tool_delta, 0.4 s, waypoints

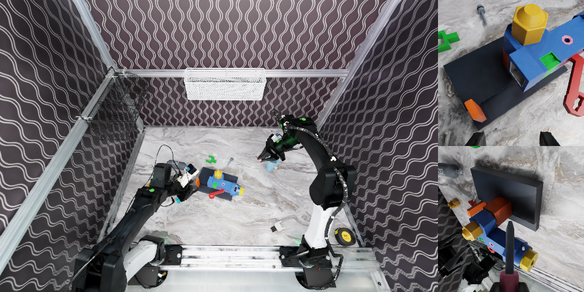R 187 682 461, -66 74 -9, 72 61 -32, 12. L -115 747 362, 62 65 44, 63 -8 -77, 42. Camera 890, 0 79 62, 100 0 0

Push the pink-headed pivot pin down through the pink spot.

R447446522509484539488 L501500500500501501501
